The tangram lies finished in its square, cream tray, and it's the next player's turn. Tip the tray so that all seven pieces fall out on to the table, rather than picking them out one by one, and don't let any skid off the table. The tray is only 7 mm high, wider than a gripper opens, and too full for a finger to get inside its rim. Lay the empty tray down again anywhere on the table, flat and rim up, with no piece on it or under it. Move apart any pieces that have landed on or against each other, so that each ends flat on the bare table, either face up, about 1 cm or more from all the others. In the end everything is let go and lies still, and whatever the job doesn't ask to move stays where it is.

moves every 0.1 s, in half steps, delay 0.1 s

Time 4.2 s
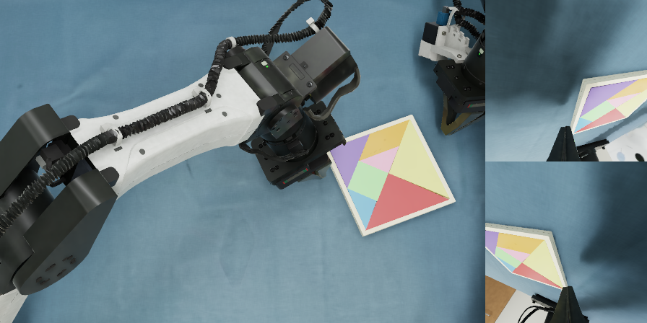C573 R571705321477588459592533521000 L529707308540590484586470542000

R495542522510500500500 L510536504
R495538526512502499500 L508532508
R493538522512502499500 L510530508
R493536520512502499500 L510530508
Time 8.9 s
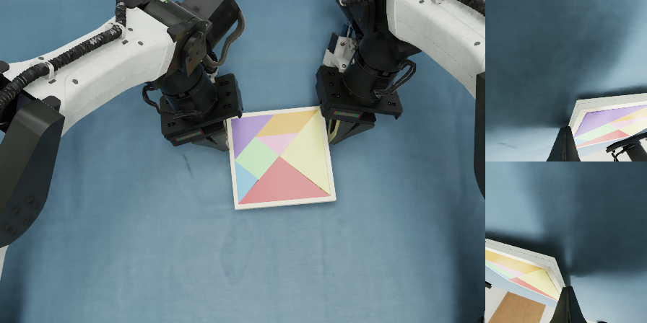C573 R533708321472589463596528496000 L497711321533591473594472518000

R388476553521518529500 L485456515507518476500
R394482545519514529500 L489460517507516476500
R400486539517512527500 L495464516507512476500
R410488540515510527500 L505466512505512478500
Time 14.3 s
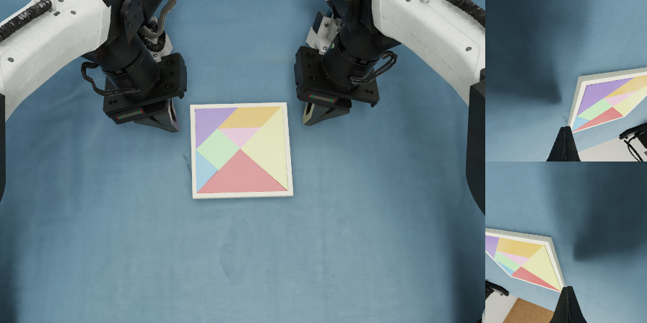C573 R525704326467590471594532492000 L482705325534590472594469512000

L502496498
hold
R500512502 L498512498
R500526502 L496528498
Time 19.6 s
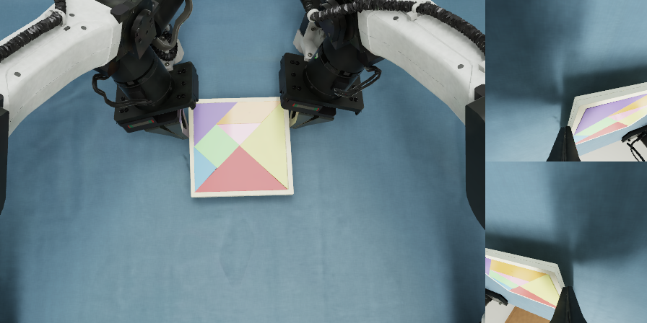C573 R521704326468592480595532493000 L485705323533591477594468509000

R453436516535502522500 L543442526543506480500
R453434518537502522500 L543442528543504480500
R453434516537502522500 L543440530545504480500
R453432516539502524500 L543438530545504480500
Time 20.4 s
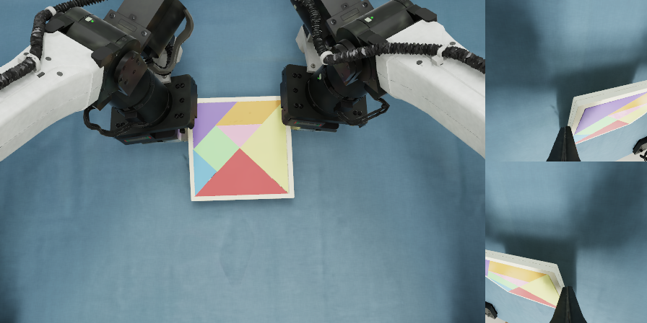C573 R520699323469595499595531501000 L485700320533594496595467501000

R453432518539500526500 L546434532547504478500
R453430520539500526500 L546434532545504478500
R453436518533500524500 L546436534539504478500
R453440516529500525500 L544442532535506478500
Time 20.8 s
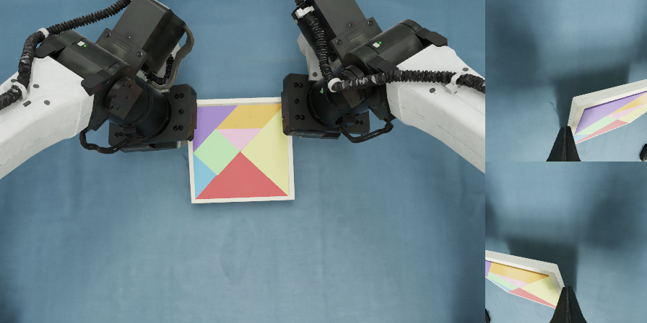C573 R520697322469595508595531504000 L485698319533594505594467497000

R461448516523500523500 L536448530529504483500
R469454516517502519500 L529456529525502485500
R477458515515502517500 L523458529523502489500
R483460517515504513500 L515462527524500491500
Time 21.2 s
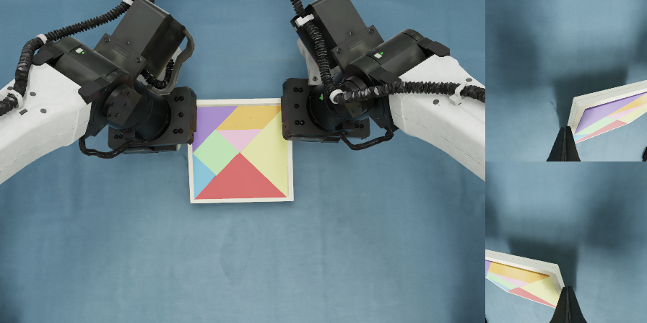C573 R520696321469594511595531505000 L485697319532594507595468496000

R483460517515504513500 L517462527524500491500
R481460515515504513500 L517462527524500491500
R483460515515504513500 L515464527522500491500
R485462515513504513500 L507466528520498493500
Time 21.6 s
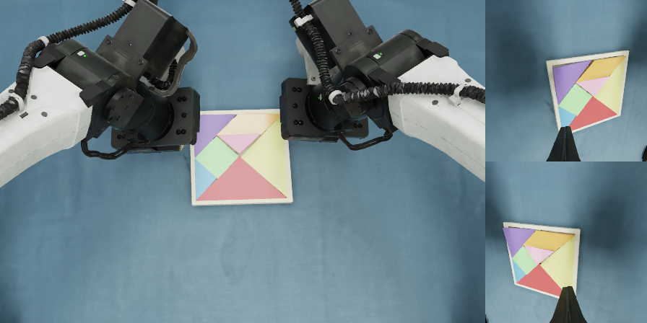C573 R520696322469594512595531506000 L486697319533594508594467494000

R487462515513506513500 L505468526518498493500
R489462515513506511500 L505468526518498493500
R490466510511504512500 L503472522516498495500
R494480506506502508500 L501482516510498498500
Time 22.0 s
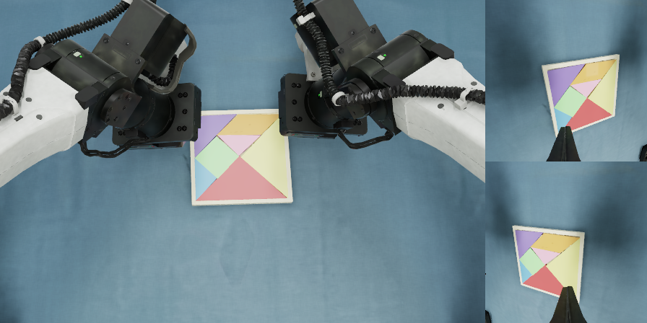C573 R519693323466593516594534506000 L487694320536592512593464492000

R496496502 L498494510
R500506498 L496502506
R502508498 L496502504
R502506498 L498502504
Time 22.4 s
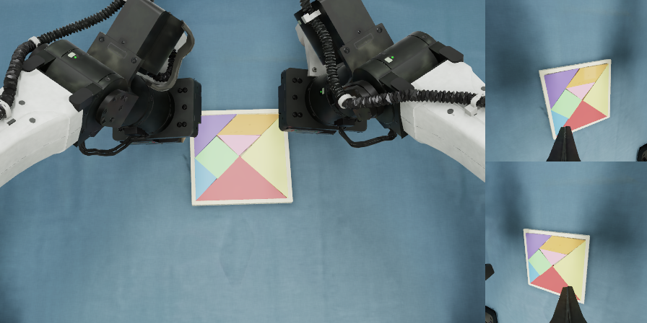C573 R518691324463591518593536506000 L488692322537591515593463492000

R502504500
R502504500
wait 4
R502506498492500498500 L500502500492500502500
R504506496486500497500 L498502502486500503500
R525512469456496492500 L481508473456500506500
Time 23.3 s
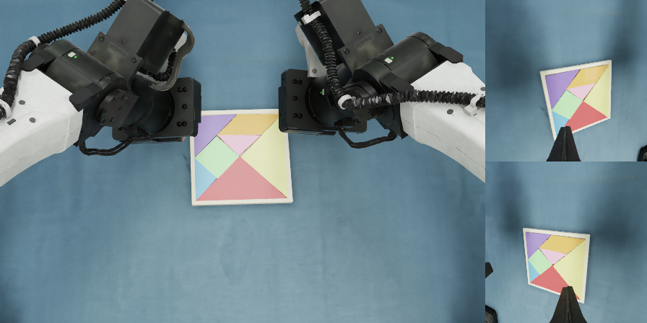C573 R518691323463591517593537506000 L488692322537592516593464492000

R545516440429492487500 L457518438428498511500
R561516441421492488500 L442522427418498510500
R569514441422492492500 L442520423418500506500
R552512453434492495500 L461516440430502499500
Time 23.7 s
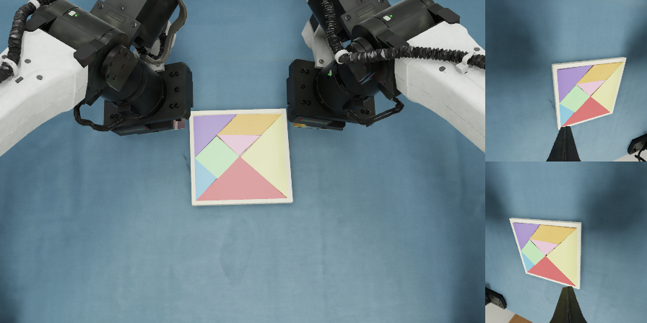C573 R521693322464593499593536499000 L484693322534594501594466501000

R535508468446494497500 L478512459442502495500
R509520488468494500500 L501522480466502494500
R494532502486496501500 L514532493484502493500
R494538496492496500500 L517536489488502493500
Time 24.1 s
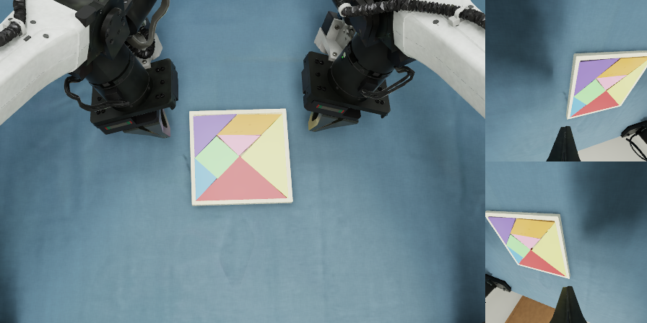C573 R526697321465591477594534492000 L480698320532592480594469511000

R492540496494496500500 L517540487490502492500
R497540484490496498500 L511542475484502497500
R503542474484498495500 L504542462480502499500
R505532474484498495500 L502532462480502499500
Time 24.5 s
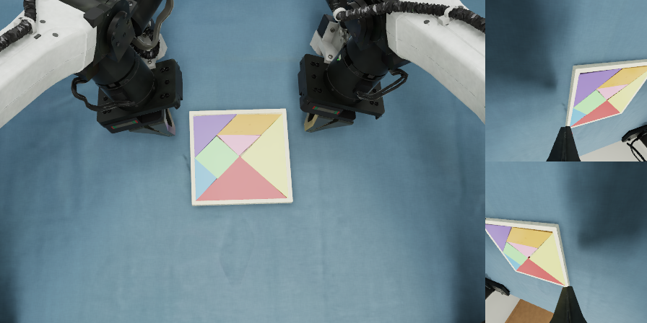C573 R525701322465591478594534492000 L481701322533592481594468511000

R503522478486498497500 L502524464482502499500
R501516480488498497500 L504518468482502497500
R501514480490498496500 L504518468482502497500
R501514480488498497500 L504516468482502497500
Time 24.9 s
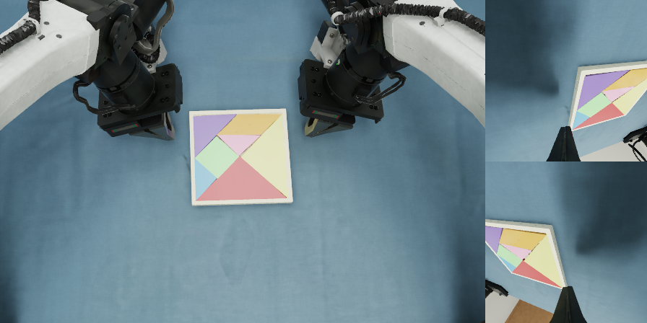C573 R525702322465591476594534491000 L480703322533592479594469511000

R501514480488498497500 L504516468484502497500
R501512480490498496500 L503512470486502499500
R503506484492498498500 L501508476490502498500
R503500486494498498500 L501502484492502500500
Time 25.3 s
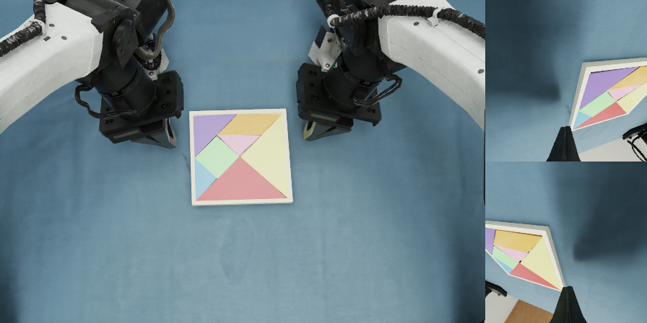C573 R525704321466590474594533491000 L481705319534591475594468513000

R506498490494500498500 L498500490
R506498490 L496500492
R504500492 L496498494
R502500496 L498496498
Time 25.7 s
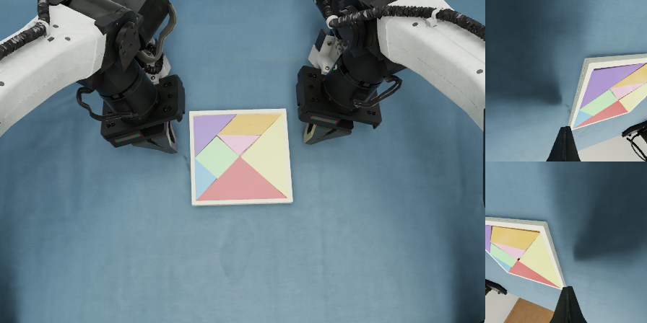C573 R525704320466590472594532491000 L481705318534590472594468513000

hold
hold
L500496504
L502496504
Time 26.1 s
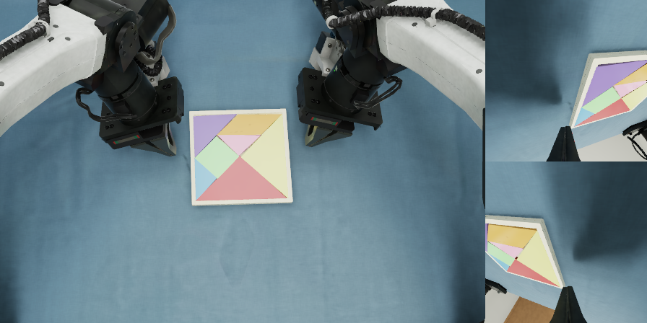C573 R525704319467590471594532490000 L481705317533590471594469513000

L502496506
L502498506
L502498506
L500498506
R496512502 L506512508
R492526502 L510526508
R490534502 L510534508
R488538503 L512538509
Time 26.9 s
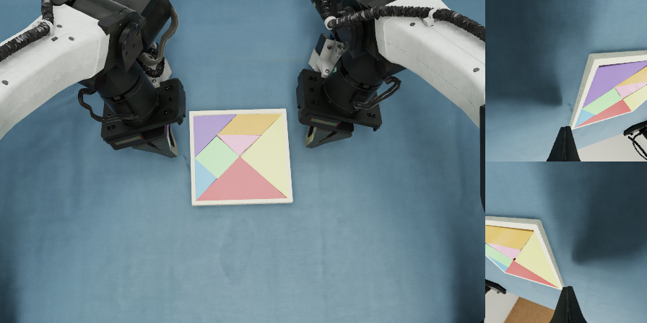C573 R526705319467590470594531490000 L481706317533590470594470513000

R486534509506500502500 L511534512506498498500
R487532513508500504500 L510534510506498498500
R485528515508502504500 L508536508504496498500
R487528515508502504500 L506538504
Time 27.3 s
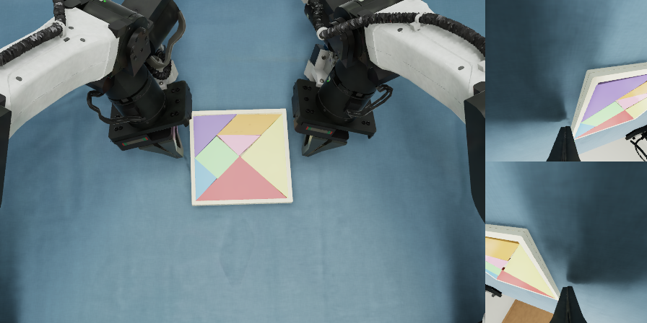C573 R525710317468589468595530491000 L483710318533590471594469511000

R485522513506502504500 L506534500
R483518513506502502500 L508526498
R481516513506502502500 L512522497
R479512513506502502500 L514518497
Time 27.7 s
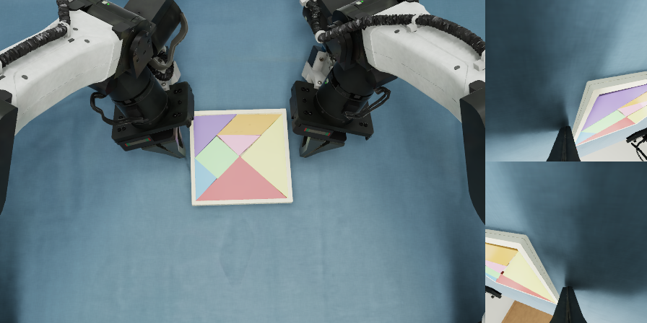C573 R524711318468589469595531491000 L483711318533590471594469511000

R477510513508502502500 L518516497
R475506515508502502500 L516512499
R475504517508502502500 L516510503502496500500
R477502519508504504500 L516508507502496498500
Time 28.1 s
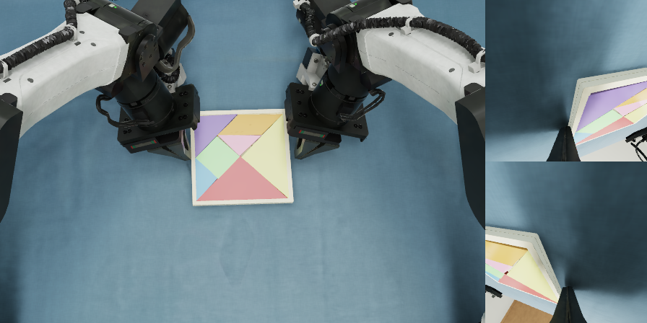C573 R522711317467589468594532492000 L485711317533590471594468511000

R477500521508504506500 L516506509504496496500
R477498523508504508500 L519504511504496494500
R473498523510504510500 L523504513506496492500
R469498526511504512500 L525502515506496490500
R465498526511502513500 L531502515505496488500
R461496526511502515500 L535500514505496486500
R457492528511502517500 L539496516505496484500
R453488526511502519500 L543492516507498482500
R451480526511502519500 L543484516507498482500
R451472526511502519500 L543476516507498482500
R453462522509502518500 L541466512505498482500
R455450522509502518500 L538456508503498484500
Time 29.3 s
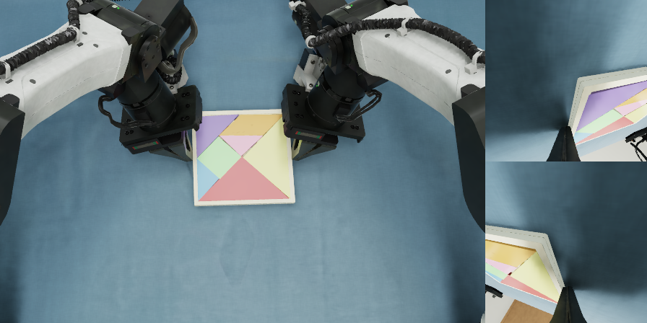C573 R521711316467589468595532492000 L486711317533590471594469511000

R453450524511504519500 L538452508503500482500
R451452526513504519500 L536454506503500482500
R449448526513506521500 L534452508505502482500
R447442527515508521500 L534450508505504482500
